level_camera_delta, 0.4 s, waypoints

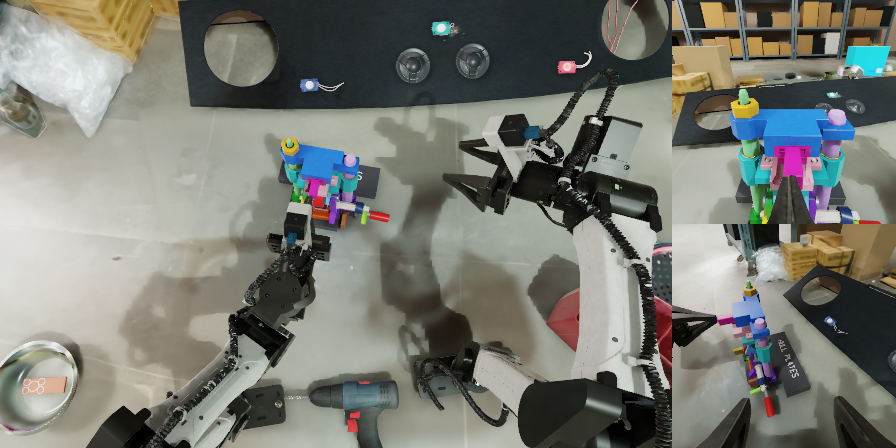R 192 533 274, -82 35 46, 49 1 87, 59. L -47 605 233, 17 1 99, 99 1 -17, 0. Camera 829, 0 95 31, 100 0 0

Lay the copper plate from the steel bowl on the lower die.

R500500500500500500501 L498505465499502501500
